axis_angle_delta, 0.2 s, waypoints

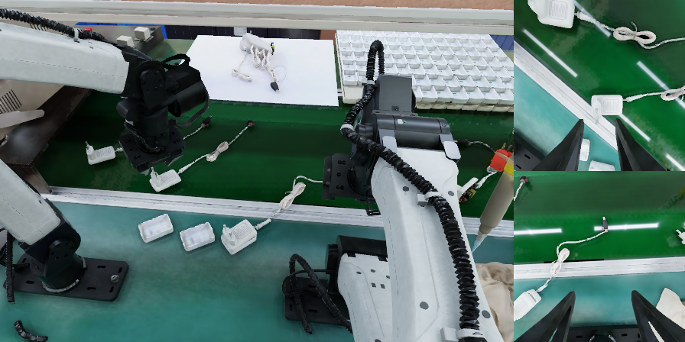R 155 -247 119, 50 -2 -87, -4 -100 0, 74. L 221 139 73, 21 25 -95, 66 -75 -5, 41. Camera -227 -126 554, 68 8 -73, 11 -99 -2

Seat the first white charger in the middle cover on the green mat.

right position: 0.0 0.0 0.0; rotation: 0.81 0.18 0.56 0.1; gripper: 7.4
left position: 0.1 0.4 0.3; rotation: 0.89 -0.46 0.00 1.5; gripper: 4.2
